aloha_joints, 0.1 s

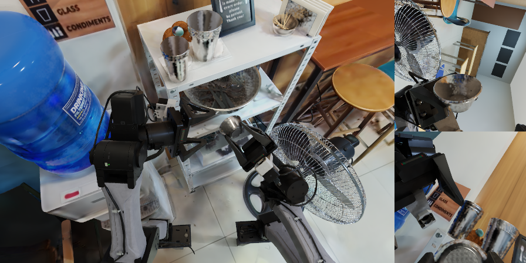R joints 13 42 33 61 -35 -9, 181 -52 -22, 37 67 65, 41 -74 53, 47. L joints -6 77 127 -87 62 -68, 188 26 1, 28 -91 -30, 29 -22 93, 91. Camera -83 47 458, 50 0 -87, -5 -100 -2
[-0.108, 1.348, 2.208, -1.510, 1.076, -1.183, 0.99, 0.223, 0.730, 0.572, 1.065, -0.611, -0.155, 0.51]

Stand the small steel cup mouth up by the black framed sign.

[-0.107, 1.342, 2.201, -1.509, 1.074, -1.180, 1.00, 0.232, 0.714, 0.581, 1.066, -0.609, -0.167, 0.48]
